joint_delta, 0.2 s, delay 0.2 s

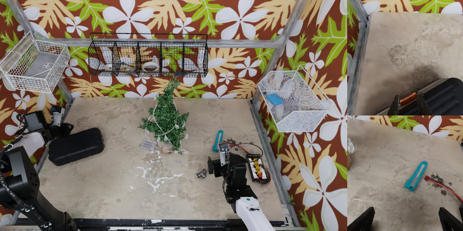R joints 1 53 15 9 -4 -10, 303 -286 100, 87 8 -49, 16 -98 12, 91. L joints 25 103 67 -10 23 16, 458 437 110, 74 -9 -66, -8 -100 6, 21. Camera -104 -75 877, 64 0 -77, 0 -100 0

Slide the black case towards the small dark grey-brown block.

R491476559332432444500 L530687786210524612487
